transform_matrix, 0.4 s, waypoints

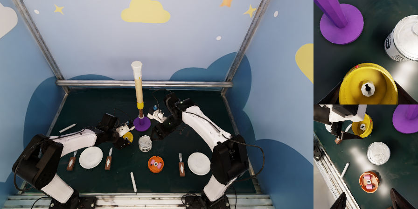R 268 -72 176, -8 55 -83, 70 -56 -44, 68. L 316 97 54, 33 -47 -82, -84 -54 -3, 77. Camera -125 -53 885, 64 -2 -77, -1 -100 2
right matrix: 0.709 0.700 -0.083 0.268 0.618 -0.561 0.550 -0.072 0.339 -0.441 -0.831 0.176; gripper: 0.068
left matrix: 0.426 -0.842 0.332 0.316 -0.697 -0.539 -0.472 0.097 0.576 -0.030 -0.817 0.054; gripper: 0.077

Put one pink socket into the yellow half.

right matrix: 0.359 0.933 -0.027 0.254 0.843 -0.311 0.440 -0.072 0.402 -0.180 -0.898 0.160; gripper: 0.069
left matrix: 0.471 -0.836 0.280 0.303 -0.717 -0.548 -0.430 0.107 0.513 0.002 -0.858 0.028; gripper: 0.066
